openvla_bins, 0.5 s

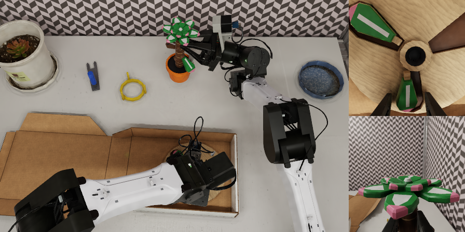R 30 -194 842, -96 -20 -18, 9 -87 48, 24. L 34 191 829, 3 26 96, 98 18 -8, 43. Camera 851, 0 -46 -89

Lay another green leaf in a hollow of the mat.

128 128 128 128 128 128 32 125 131 129 129 127 127 45
